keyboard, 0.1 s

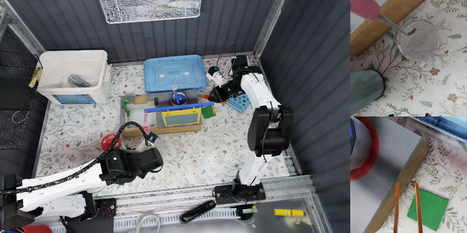R 151 793 508, -50 85 18, 74 31 60, 30. L -145 758 225, 2 87 49, 84 25 -48, 24. Camera 923, -2 89 46, 100 2 0

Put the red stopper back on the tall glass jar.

R> d8 f5 s3 i2 q2 j1 L> d11 f8 w4 k2 e1 j1
